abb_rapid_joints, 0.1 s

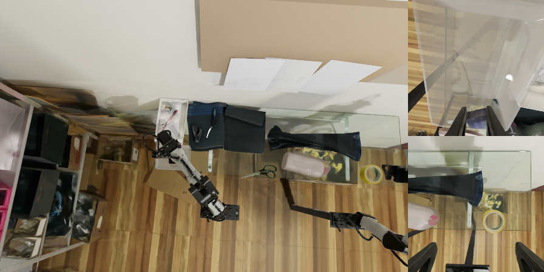R joints -13 76 98 -85 -7 -12, 268 -392 317, 47 2 -88, 2 -100 -1, 94. L joints 41 114 94 -71 -3 -58, 274 604 100, -5 3 -100, 99 17 -4, 24. Camera 124 442 1499, 19 2 -98, 7 -100 0
T_ROB_R: MoveAbsJ [-13.2,76.1,97.7,-84.7,-7.1,-12.4], vmax, fine, tool0;
T_ROB_R: g_MoveTo 94.0;
T_ROB_L: MoveAbsJ [41.5,113.7,93.5,-70.6,-3.1,-58.1], vmax, fine, tool0;
T_ROB_L: g_MoveTo 23.6;

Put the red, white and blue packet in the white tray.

T_ROB_L: MoveAbsJ [41.5,110.1,95.2,-73.4,-3.8,-58.0], vmax, fine, tool0;
T_ROB_L: g_MoveTo 0.0;
